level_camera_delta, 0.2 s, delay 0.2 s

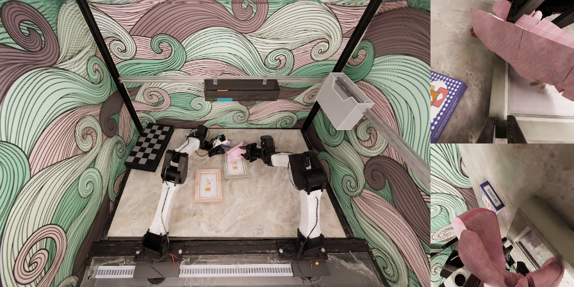R 155 819 642, -71 47 53, 8 80 -60, 29. L 46 849 659, 82 57 10, 12 1 -99, 13. Camera 885, 0 76 65, 100 0 0

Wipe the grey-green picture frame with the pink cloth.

R495501501500501499493 L500506497498499501499
